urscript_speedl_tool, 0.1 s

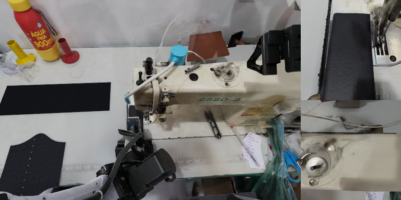R 246 245 220, -1 88 47, 100 -2 6, 92. L -27 538 160, -3 60 80, 100 -3 5, 49. Camera 552, 3 88 48, 100 -4 0

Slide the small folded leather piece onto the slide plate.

speedl(in_tool([0.000, 0.000, 0.000, 0.00, 0.00, 0.00]), a=5) # right
rq_move(0) # right
speedl(in_tool([0.000, 0.008, 0.028, 0.00, 0.00, 0.00]), a=5) # left
rq_move(236) # left
